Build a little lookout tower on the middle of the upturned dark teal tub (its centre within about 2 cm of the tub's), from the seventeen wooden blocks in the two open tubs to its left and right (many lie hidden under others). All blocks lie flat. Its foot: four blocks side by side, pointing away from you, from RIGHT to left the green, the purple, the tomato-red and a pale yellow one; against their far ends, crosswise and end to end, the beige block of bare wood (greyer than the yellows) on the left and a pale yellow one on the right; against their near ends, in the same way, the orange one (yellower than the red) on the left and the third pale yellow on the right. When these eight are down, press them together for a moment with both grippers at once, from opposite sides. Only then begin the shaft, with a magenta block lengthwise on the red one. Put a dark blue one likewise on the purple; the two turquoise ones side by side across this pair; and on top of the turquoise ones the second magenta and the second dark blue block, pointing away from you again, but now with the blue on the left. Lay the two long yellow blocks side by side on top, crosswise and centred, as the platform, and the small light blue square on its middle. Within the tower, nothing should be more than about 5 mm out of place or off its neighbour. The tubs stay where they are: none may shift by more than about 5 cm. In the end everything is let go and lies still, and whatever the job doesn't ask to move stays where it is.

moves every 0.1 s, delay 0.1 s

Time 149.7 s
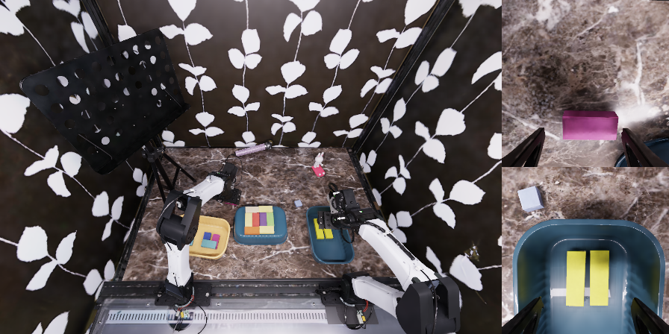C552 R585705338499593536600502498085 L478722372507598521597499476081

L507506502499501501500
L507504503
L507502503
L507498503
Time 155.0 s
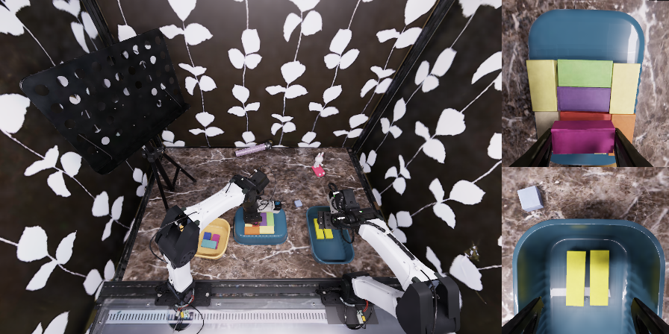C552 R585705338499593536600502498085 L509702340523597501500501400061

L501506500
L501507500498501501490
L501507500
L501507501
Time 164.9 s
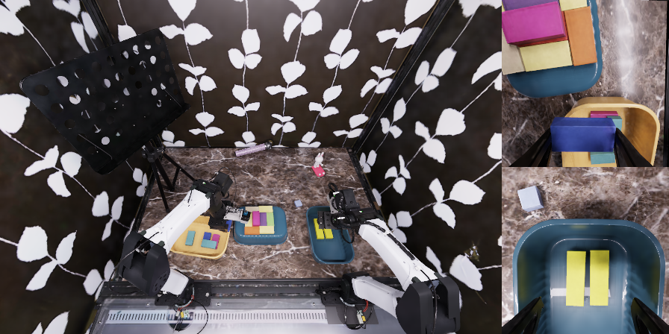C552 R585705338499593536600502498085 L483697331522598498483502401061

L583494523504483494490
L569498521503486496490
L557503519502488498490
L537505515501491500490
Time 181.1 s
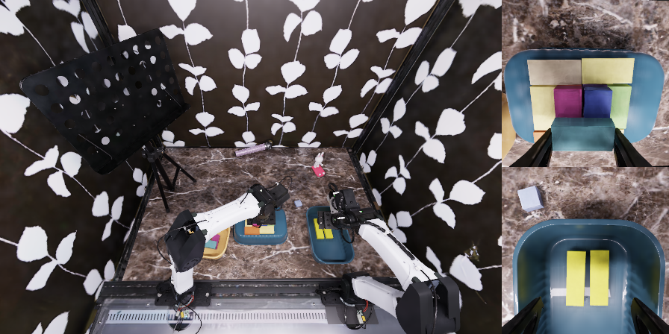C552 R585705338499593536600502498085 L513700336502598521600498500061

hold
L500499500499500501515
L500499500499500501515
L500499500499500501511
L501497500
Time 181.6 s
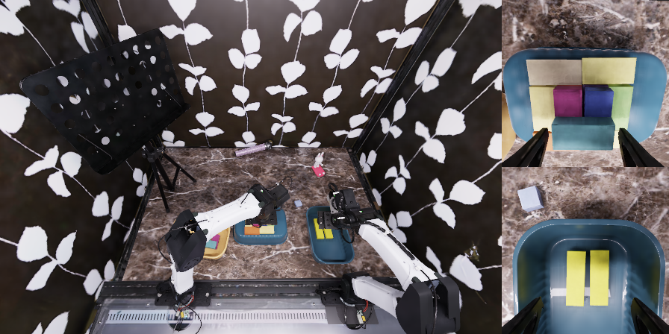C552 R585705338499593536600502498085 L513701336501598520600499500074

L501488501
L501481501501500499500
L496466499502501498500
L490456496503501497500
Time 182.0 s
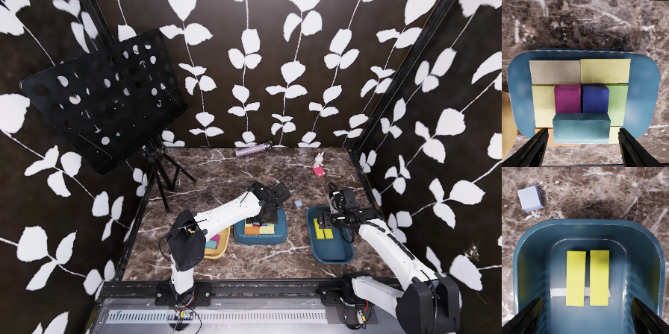C552 R585705338499593536600502498085 L513698337502598521600499499074

L473457490505502496500
L457460484508503494500
L436474477510505494500
L425489477512506495500
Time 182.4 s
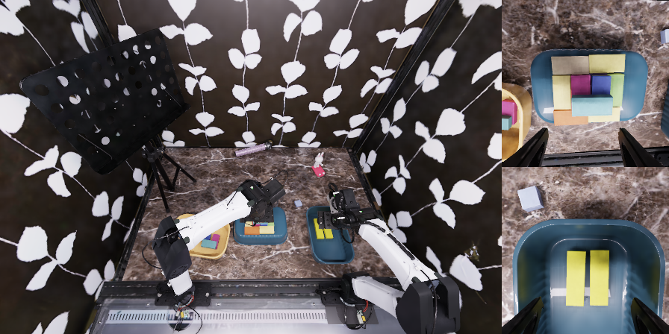C552 R585705338499593536600502498085 L506688333506597524600494497074

L425508480514507496500
L431518484515509497500
L437527488514509498500
L441530491513510499500
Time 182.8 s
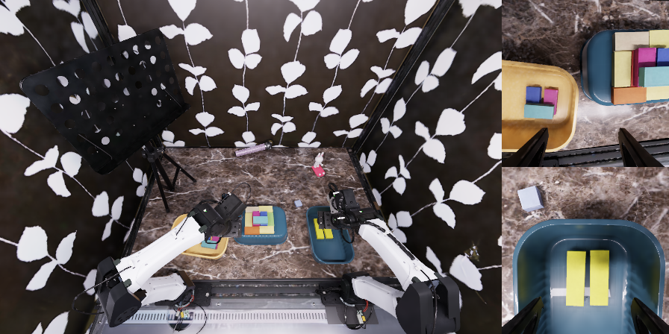C552 R585705338499593536600502498085 L478691323510594532599492493074

L455531494510510500500
L467530495507510501500
L484523499504510501500
L492518501502508500500
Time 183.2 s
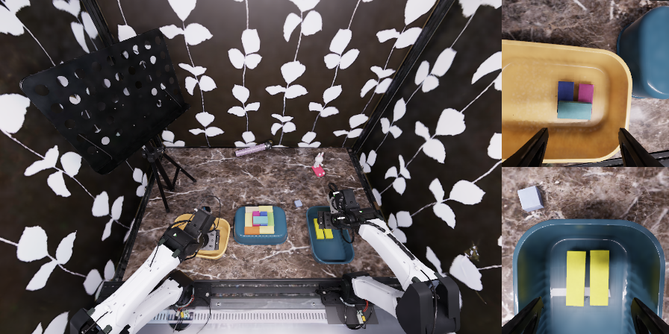C552 R585705338499593536600502498085 L461702318510592538599494489074

L500509504502507499500
L503503505503505498500
L504499505504504498500
L503499505504502498500
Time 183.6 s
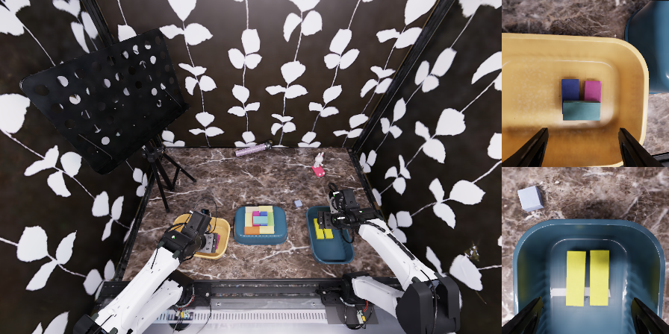C552 R585705338499593536600502498085 L459706318510593536599495484074

L502499504503501498500
L502500504503501498500
L502500503503501498500
L502500502
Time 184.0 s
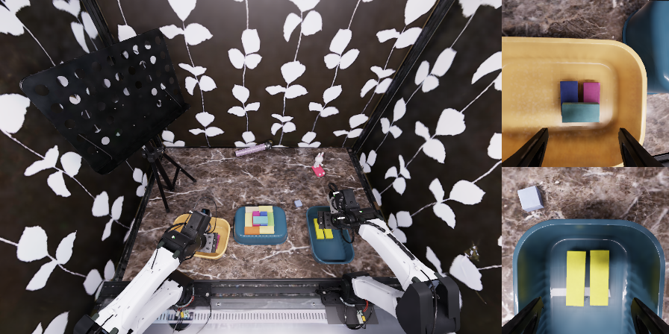C552 R585705338499593536600502498085 L459706319511592537598495483074

L501499502
hold
hold
hold
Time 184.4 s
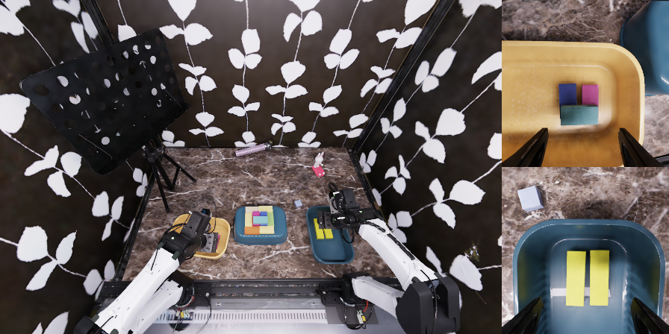C552 R585705338499593536600502498085 L460706319513591538598494482074

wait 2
L499507500499499501500
L499513500
L499525500493499504500
L499532501488499506500
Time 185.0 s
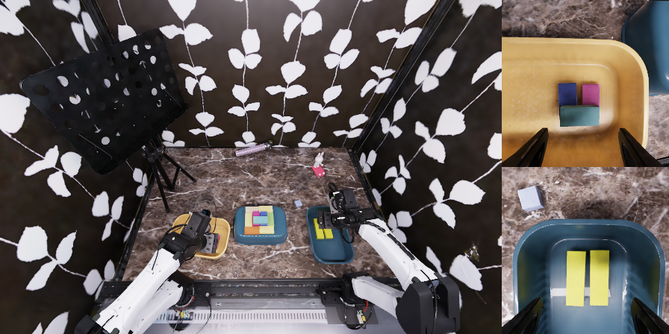C552 R585705338499593536600502498085 L459708319512592538598494482074

L500532502486499506500
L500529502488499505500
L501518502493500503500
L502510503497500501500
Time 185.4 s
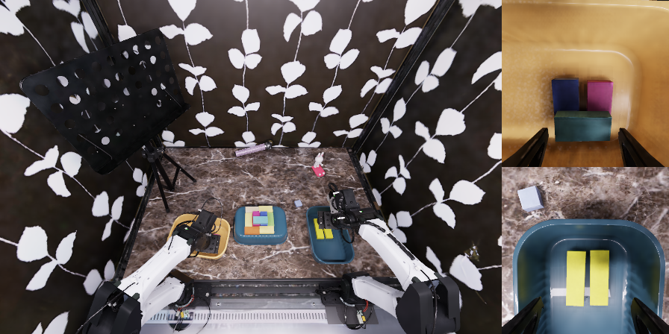C552 R585705338499593536600502498085 L459719318505597522599499483074

L501505501
L500503500
L499502499
L499502498
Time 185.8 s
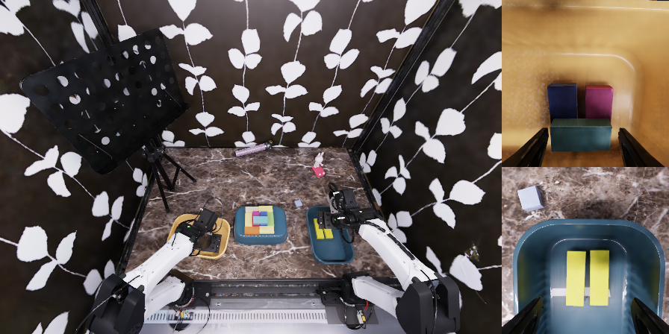C552 R585705338499593536600502498085 L459720319505597522599499483074

L499502497
L499502497
L499502497
L499501497
L499501498
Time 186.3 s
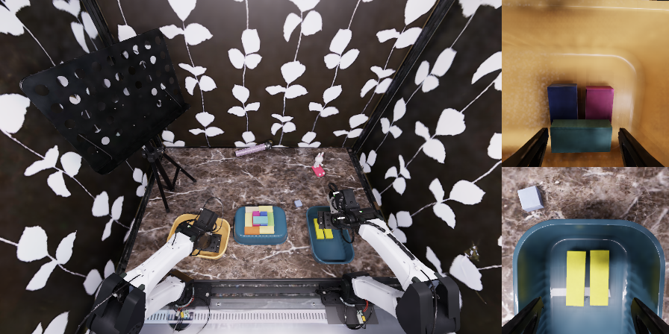C552 R585705338499593536600502498085 L459721320505598521599499483074

L499501498
L499500498
hold
hold
hold
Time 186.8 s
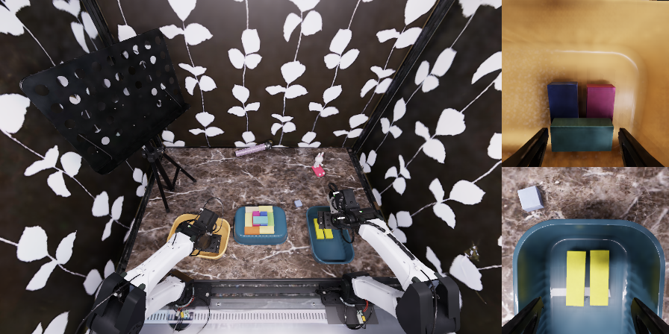C552 R585705338499593536600502498085 L459721319504598520599499483074

hold
hold
L501499501500500500478
L501499501500500500478
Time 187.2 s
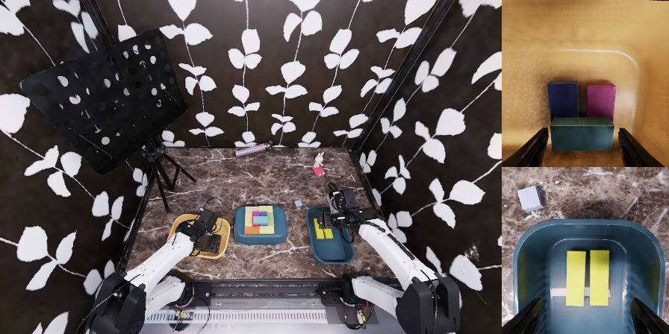C552 R585705338499593536600502498085 L459721319504598520599499483069

L500499501500500500488
L501499501500500500493
L501492501500500500493
L501484501501500500493
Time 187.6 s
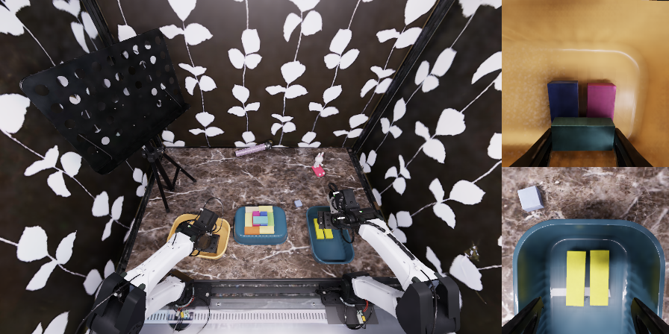C552 R585705338499593536600502498085 L459721319504598520599499483061

L501465502
L501450502501500500490
L505442505
L507445504499498501490
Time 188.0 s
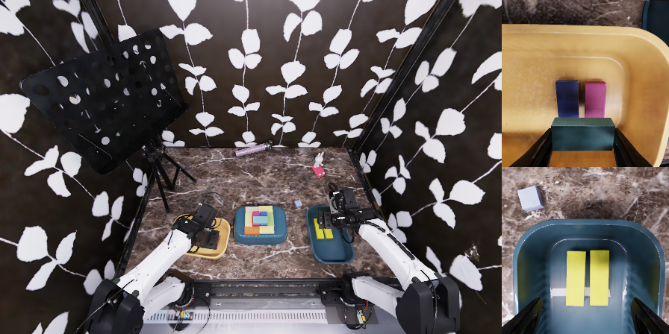C552 R585705338499593536600502498085 L460710321505597522599499483061

L519463512497496501490
L531479521497494502490
L544488536498492501490
L553489547502489500490
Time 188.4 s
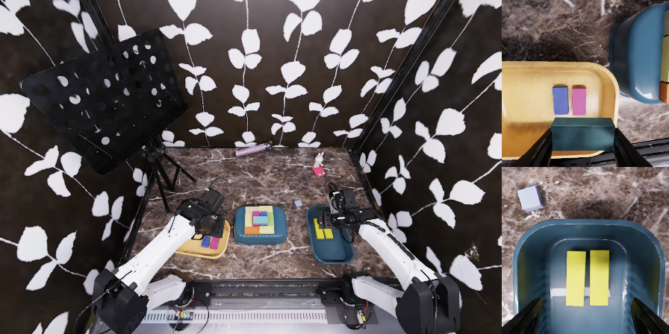C552 R585705338499593536600502498085 L468698326505598519599498484061

L559486554506487498490
L563486556508487497490
L564493546507489497490
L563499536505490498490
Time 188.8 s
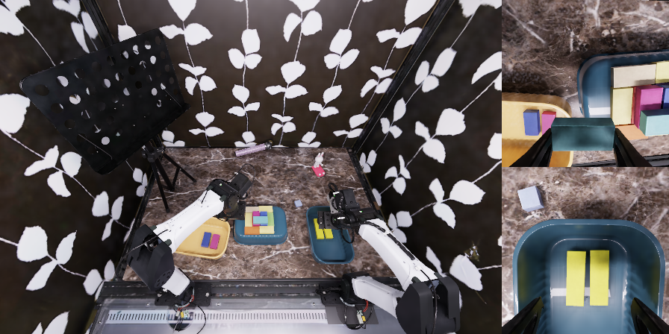C552 R585705338499593536600502498085 L488695342505598520600497491061

L554505517502492500490
L546509504501494502490
L529508497500495503490
L517506496500495504490
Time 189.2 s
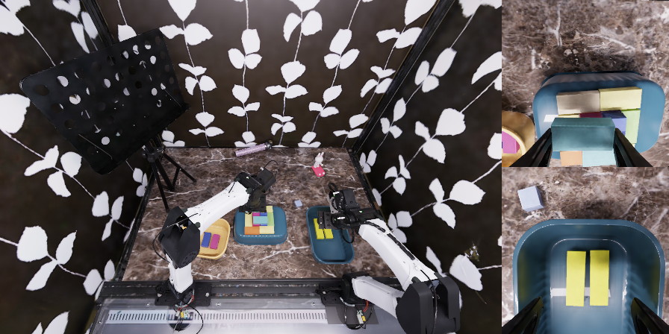C552 R585705338499593536600502498085 L507697347506598521600495495061

L506503500501495503490
L501501502502496503490
L499500502502498503490
L500500503502498502490
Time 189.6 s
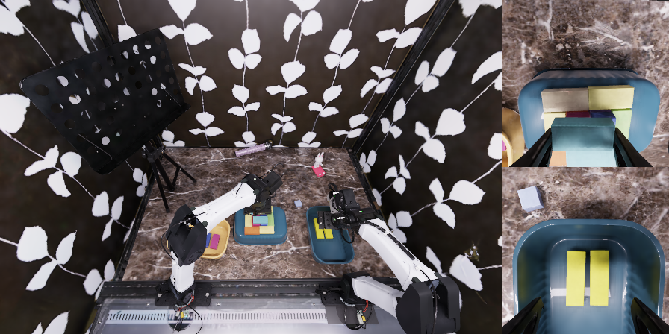C552 R585705338499593536600502498085 L510698346504598520600496498061

L500500503502499502490
L501500503502499502490
L501500502
hold
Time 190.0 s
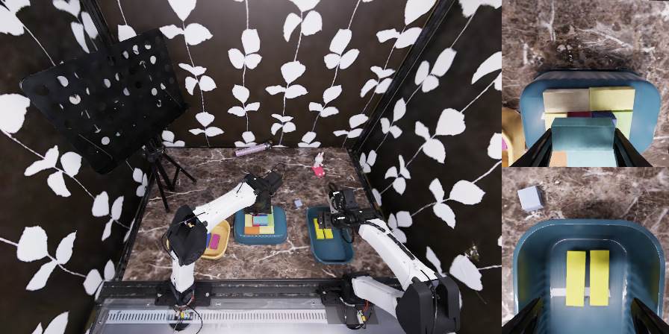C552 R585705338499593536600502498085 L510698346503598520600497499061

hold
hold
hold
hold
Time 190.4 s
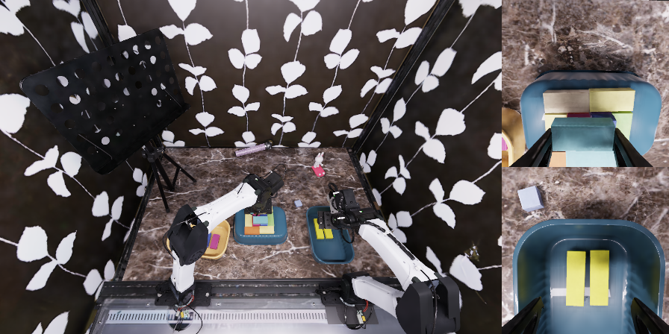C552 R585705338499593536600502498085 L510698347502598521600498499061

hold
L501502498
L503503497498500499490
L504504495
L505504494
L505504493
L505504493498501500490
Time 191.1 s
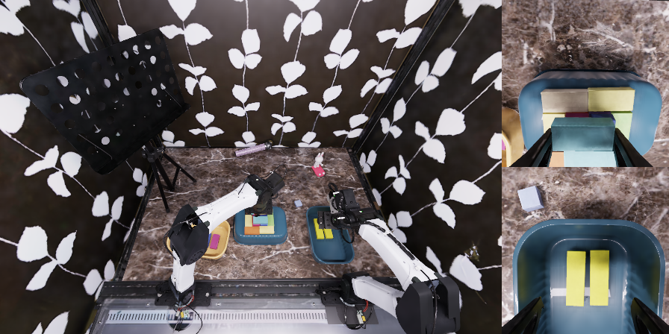C552 R585705338499593536600502498085 L511699346501598521600499499061

L504504494
L504504495
L503503495
L503502496
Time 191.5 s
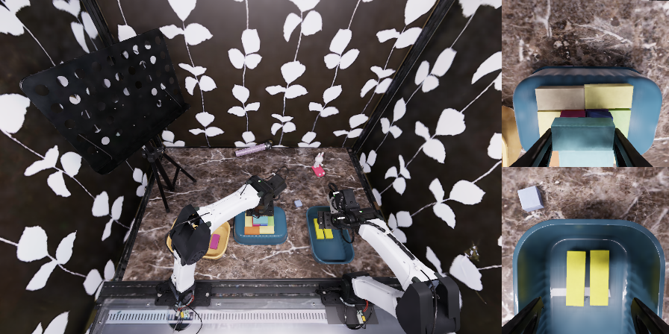C552 R585705338499593536600502498085 L512700345501598520600499499061

L503502497
L502502497
L501502498
L501502498
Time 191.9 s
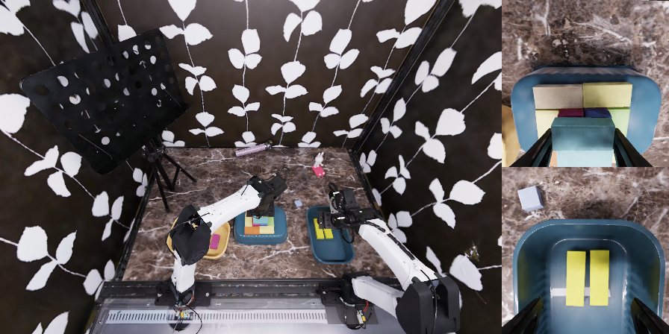C552 R585705338499593536600502498085 L512700344501598520600499499061

L501502498
L501502498
L501502498
L501502498
L501502498
L501502498
L500502498
L500502498
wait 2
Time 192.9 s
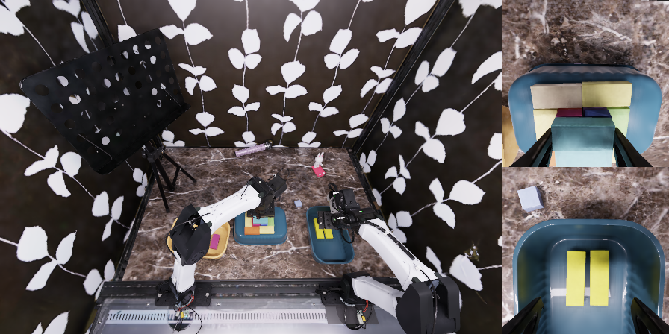C552 R585705338499593536600502498085 L513701344501598520600499499061

hold
hold
L500499500500500500515
L500499500500500500515
L500499500500500500511
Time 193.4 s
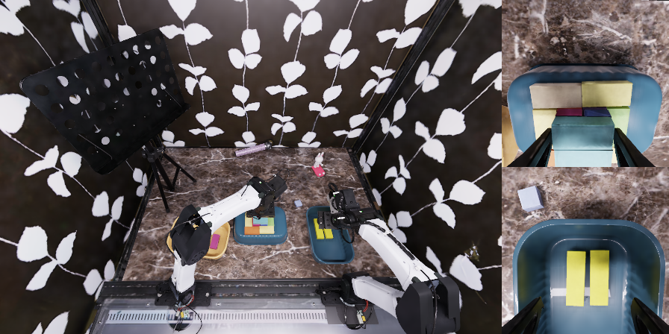C552 R585705338499593536600502498085 L513701344502598519600499499069

hold
L500492500
L500485500
L497468499501504499500
L495453499503507498500
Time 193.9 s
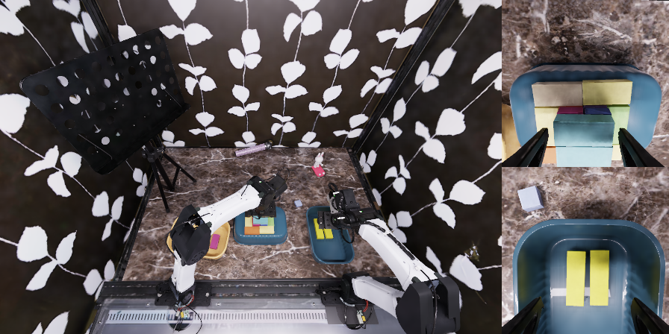C552 R585705338499593536600502498085 L513699344501598519600499499074

L479456491504518499500
L464461484505527500500
L448473477507542503500
L442485477508553505500
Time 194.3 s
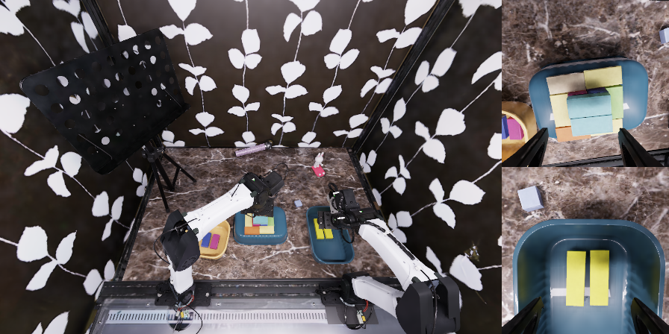C552 R585705338499593536600502498085 L507689340506598521598498482074

L445500481510561506500
L452508485511567506500
L459514487512571505500
L462517488512573503500
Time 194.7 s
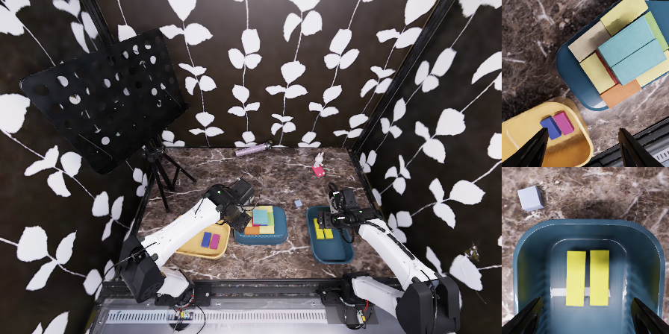C552 R585705338499593536600502498085 L486691331510597521575506434074

L463520488512572501500
L464523487511570500500
L472522488509560498500
L479521490508551497500
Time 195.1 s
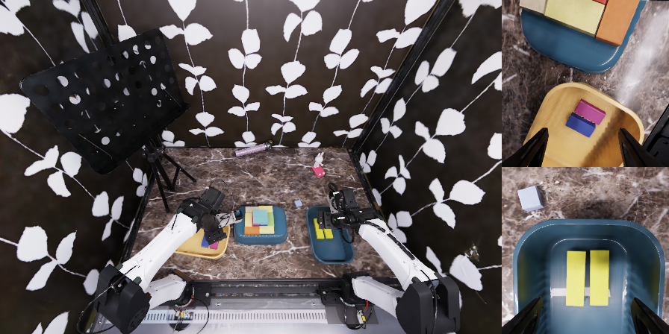C552 R585705338499593536600502498085 L470700325518597516525512404074

L490514494507538496500
L496509497506527495500
L502501501505518495500
L504497502504511495500
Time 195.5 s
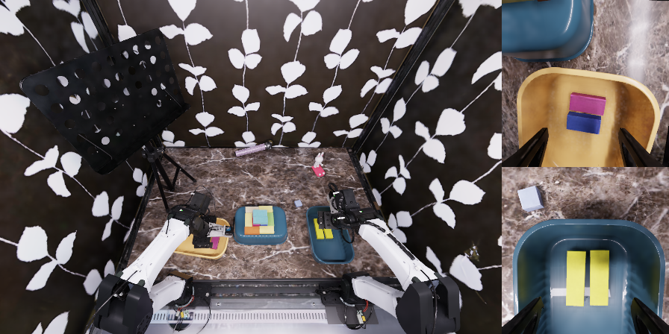C552 R585705338499593536600502498085 L464707322523597511492513401074

L505496502503506496500
L504496502503504496500
L504496502502502496500
L504496501502502496500
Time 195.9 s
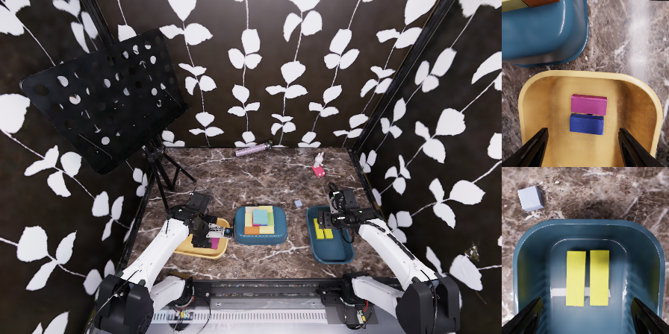C552 R585705338499593536600502498085 L464707322525596511486515402074

L503497501501501497500
L502498500
hold
hold
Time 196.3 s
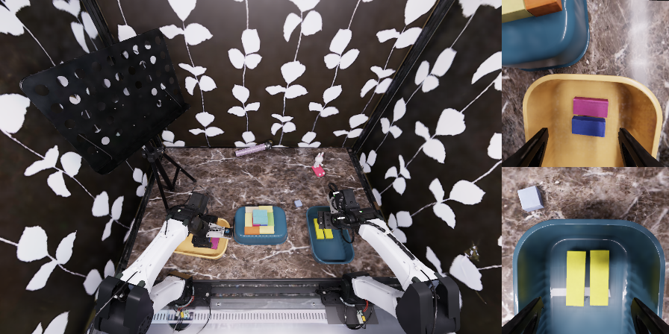C552 R585705338499593536600502498085 L465706323527595512485517402074

hold
hold
L499508500
L499516501
L498531501496500503500
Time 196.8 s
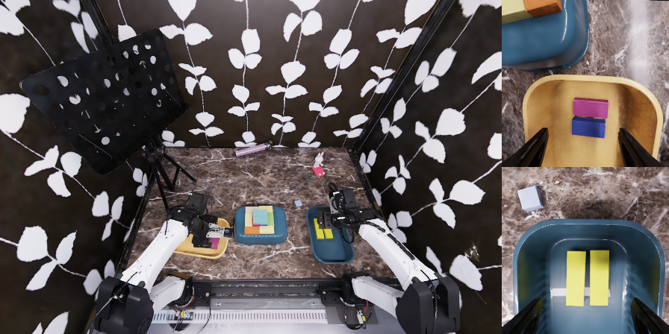C552 R585705338499593536600502498085 L465706322528595512485517403074

L498541503492501505500
L499542504490501506500
L499536504490501507500
L499523505494501506500
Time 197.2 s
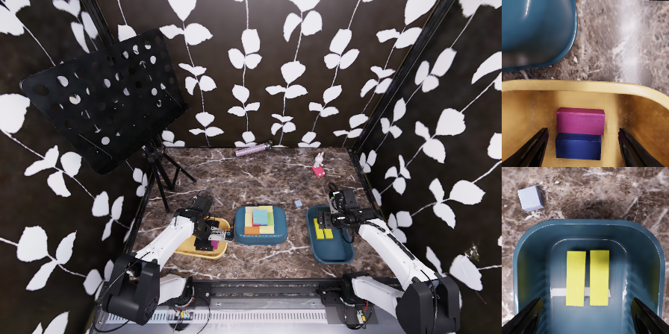C552 R585705338499593536600502498085 L464718321525597503485506401074

L498516505496500505500
L498508504499501504500
L498504503500501504500
L498502502500501504500
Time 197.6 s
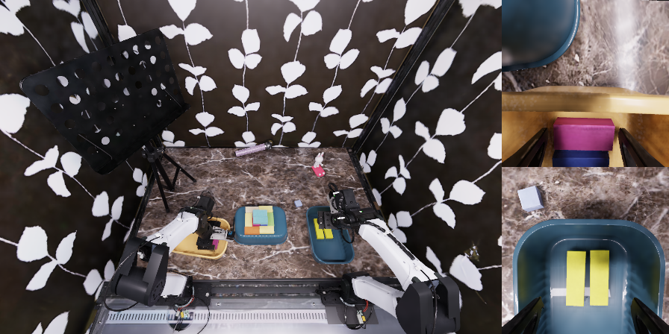C552 R585705338499593536600502498085 L465724323523597498485501401074

L498502501499501504500
L498502500499501504500
L498502500499501504500
L498501501
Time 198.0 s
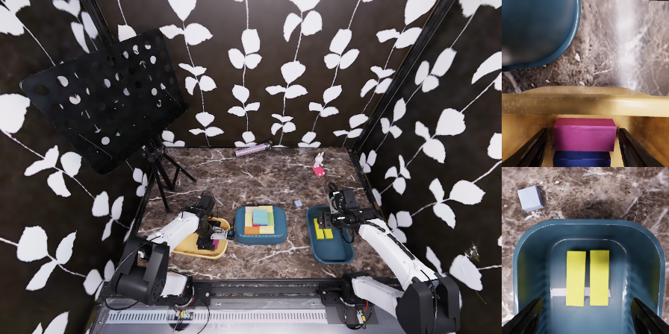C552 R585705338499593536600502498085 L465724323522597498485501401074

L498500501
hold
hold
hold
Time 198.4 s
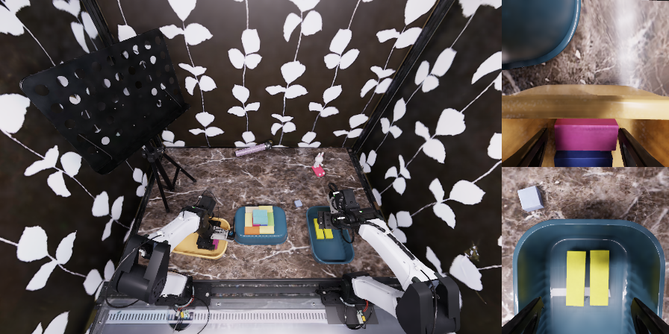C552 R585705338499593536600502498085 L464725323519598498484501401074

hold
L501499499500499499479
L501499500500499499479
L501499500500500499488
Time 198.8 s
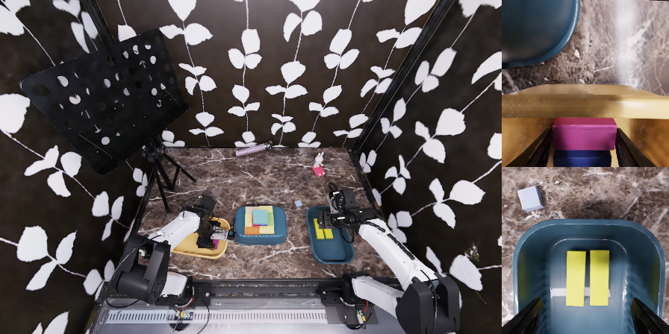C552 R585705338499593536600502498085 L464725323519598497484500401063

L501500500500500499493
L501492500501500499493
L501484501502500499493
L501465501
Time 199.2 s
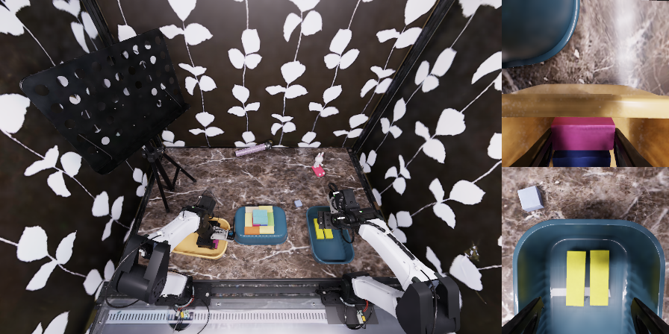C552 R585705338499593536600502498085 L464725323519598497484500401061

L501450501
L502441499500499499490
L501440493496499500490
L514452493494497501490
